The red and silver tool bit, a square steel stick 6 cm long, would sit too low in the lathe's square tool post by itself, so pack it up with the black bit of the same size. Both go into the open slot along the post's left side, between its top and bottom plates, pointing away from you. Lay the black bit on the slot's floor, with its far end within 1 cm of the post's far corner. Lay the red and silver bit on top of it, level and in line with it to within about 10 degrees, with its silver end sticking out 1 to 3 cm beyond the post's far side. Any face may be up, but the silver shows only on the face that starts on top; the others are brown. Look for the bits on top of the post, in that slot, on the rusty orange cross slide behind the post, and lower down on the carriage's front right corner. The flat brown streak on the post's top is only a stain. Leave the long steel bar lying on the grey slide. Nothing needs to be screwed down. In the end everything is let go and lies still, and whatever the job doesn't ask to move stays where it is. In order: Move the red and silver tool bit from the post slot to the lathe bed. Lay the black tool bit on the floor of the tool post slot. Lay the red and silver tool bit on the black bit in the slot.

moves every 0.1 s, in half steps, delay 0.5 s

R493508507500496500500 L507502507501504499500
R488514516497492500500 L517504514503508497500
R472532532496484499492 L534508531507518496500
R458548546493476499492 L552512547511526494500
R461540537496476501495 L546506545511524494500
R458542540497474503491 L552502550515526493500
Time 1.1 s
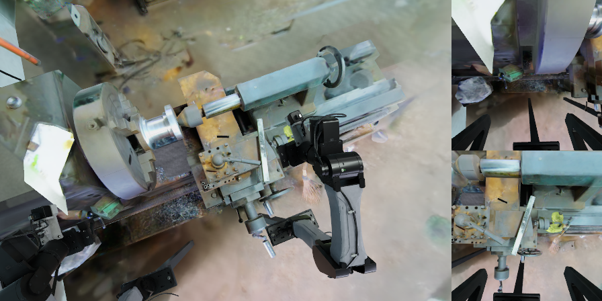C576 R551679298483588544594501534092 L386676239489589544595496531092

R453542543499470504491 L556500557520528491500
R443548548497466503495 L566506564518534490500
R439558549497464503491 L570506568520536488500
R437560548497462503491 L570502571522536488500
R438558543499464504495 L570508574520536488500
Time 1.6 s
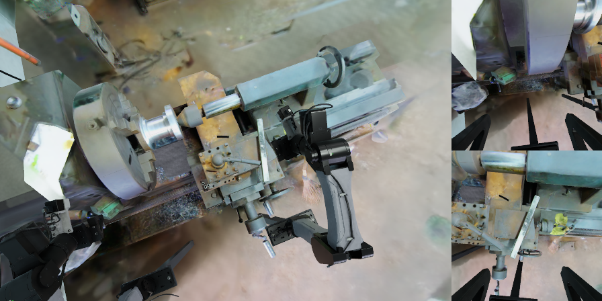C576 R548686303482590539591501541082 L392679243495589545597494522092

R438560543499464504491 L572512578520538488500
R436562541500464506491 L573512579520538488500
R438562538499464507495 L573512577521538487500
R438564535499464507491 L576512577521538487500
R438566535500464506491 L578512575521538487500
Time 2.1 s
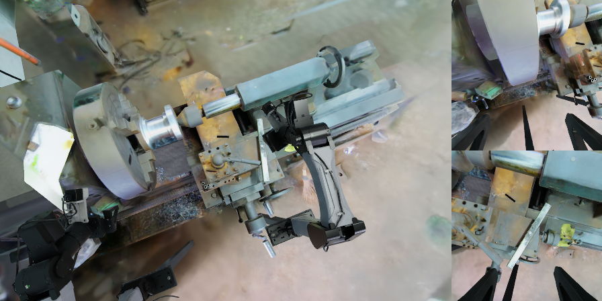C576 R540696313476592532583502556068 L403681253508585552599488503092

R437566534500462506495 L579514577521538487500
R437566531502462507491 L580518575522538486494
R438566529502464507491 L580522575522538486494
R438560529503464508495 L582522574522538486500
R449540521503472508500 L562510554520530488500
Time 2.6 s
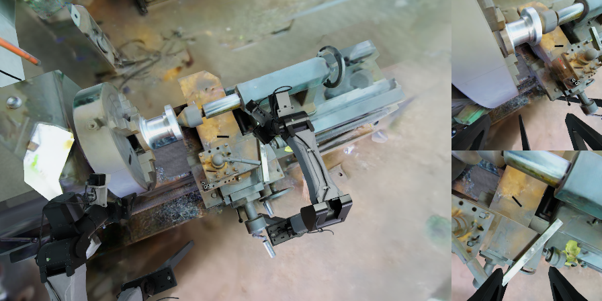C576 R531709321471592525571503571053 L415686266524580554597483481092

R449538521504472510500 L562512551521530490500
R447538523507472510500 L566516553522532488500
R440550528507468510500 L579528560521538487500
R448540522503474508500 L564526546517530488500
R448540522504474510500 L561528543517530488495
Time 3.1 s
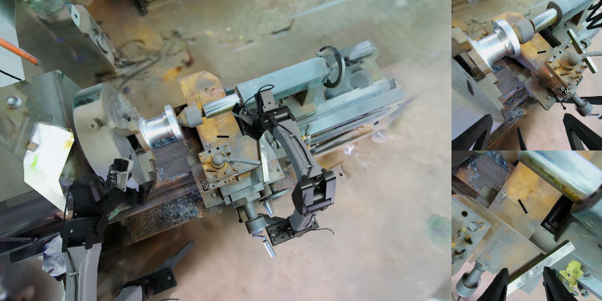C576 R522726327467593516554505584042 L429693279541574554589479460087

R448540525506472511500 L564528543521532487495
R440550528509468511500 L574536550524538487500
R449540518504474510500 L563532536518532490500
R449542515506474511500 L561536532520532488500
R447542518507472513500 L563534530524532487500
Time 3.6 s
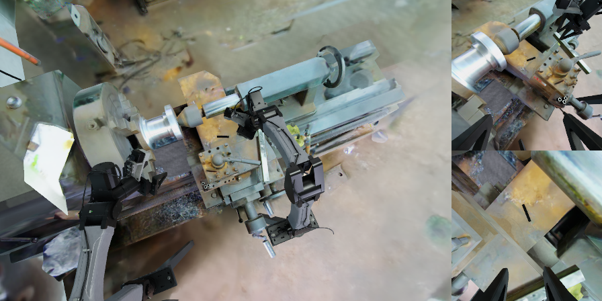C576 R516735331464593513544504590042 L438698287551569552583479448086

R440554522509468514500 L570548534525536485500
R449544515506474511500 L560540525520530488500
R452540509504476510500 L555542520521532487500
R455532512506478511500 L554542516524532487500
R451536516507476513500 L561558517527536487500
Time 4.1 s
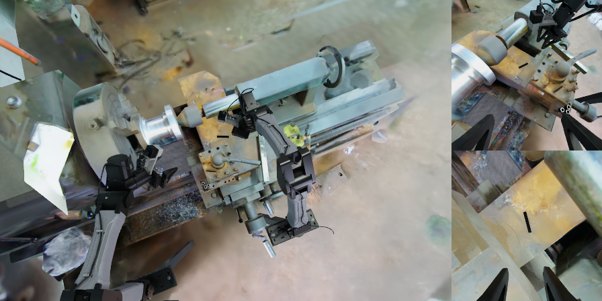C576 R510746335461592510531503595042 L447706294561562549573480435083

R459530508504480510500 L552550506520530488500
R465524502500484508500 L550550501521532487500
R469514500500486508500 L547548498527534487500
R469512503502486510500 L548558496528536485500
R475512500500488508500 L542552491522530488500
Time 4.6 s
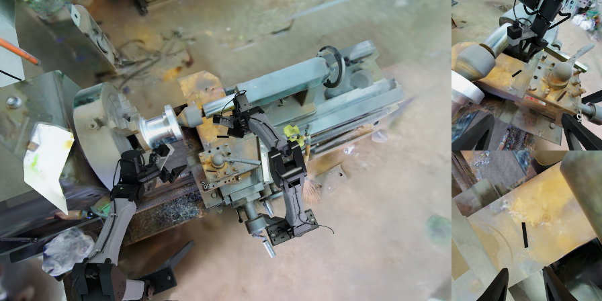C576 R503756338458590509519499598042 L455717299570555545562483423083

R477510498499490507500 L539544485520528488500
R479504496499492507500 L535528484522526488500
R479500496499492507500 L532526484521524490500
R480500497497494509500 L529532481515522490500
R480500495496494507500 L527528481513520490500
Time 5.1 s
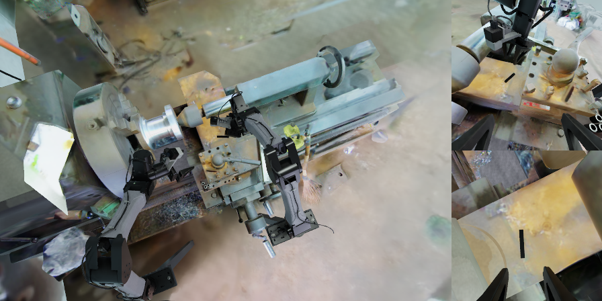C576 R500761340456589508513497599042 L461730300579548539550488414083

R486502495497494506500 L525522483511518491500
R491502492497496503500 L524520481510518493500
R497502492 L522520480510518493500
R500502494 L521522478507518493500
R503504497 L519526477506516494500
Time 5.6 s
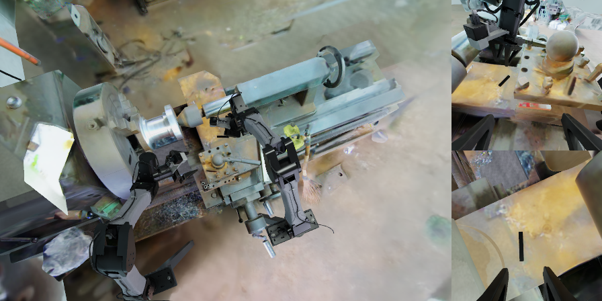C576 R499761340454589508510496599042 L464737299584542536542494409083

R503504497 L518522479504514493500
R503504497 L518516479503514494500
L518512481501512493500
L517510483500512494500
L517510483500510494500
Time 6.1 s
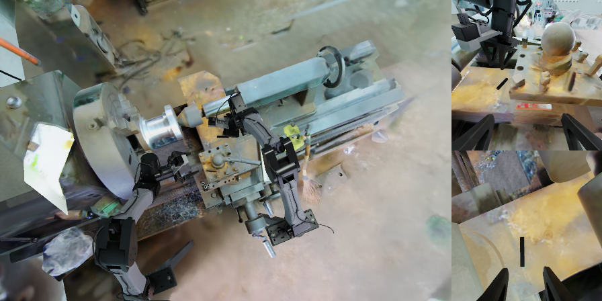C576 R497761340452588507509497600042 L465740299585539534538498407083

L515512481499510496500
L512510484499508496500
L508506489500506497500
L503502494
hold
